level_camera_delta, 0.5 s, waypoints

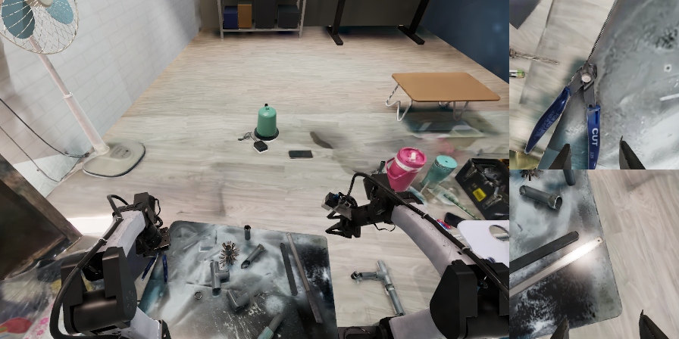R 244 696 403, -63 75 21, 32 0 95, 49. L -321 790 353, -1 100 4, 94 -1 35, 33. Camera 848, 0 73 68, 100 0 0

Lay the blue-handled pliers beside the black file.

R500500500500500500501 L503535486495500498501
